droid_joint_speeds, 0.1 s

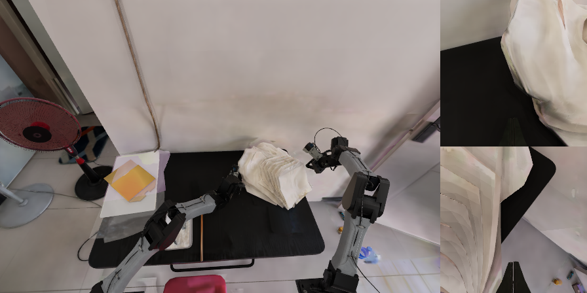R joints -20 132 111 -49 -28 -52, 521 -493 90, 45 34 -83, 60 -80 0, 3. L joints -50 153 117 8 -22 -12, 491 -102 45, 81 -39 -44, -43 -90 0, 1. Camera -74 16 894, 69 -5 -73, -6 -100 1

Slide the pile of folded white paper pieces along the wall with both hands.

[0.00, 0.00, 0.00, 0.00, 0.00, 0.00, 0.99, 0.00, 0.00, 0.00, 0.00, 0.00, 0.00, 0.99]
